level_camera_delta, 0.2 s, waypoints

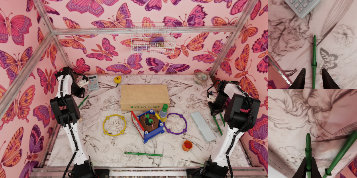R 512 855 482, 0 99 -16, 100 0 6, 9. L -380 811 611, 8 98 16, 89 1 -46, 31. Camera 880, -1 77 64, 100 1 0

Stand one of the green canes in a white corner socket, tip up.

R484430516512495491491 L500500500500500500499
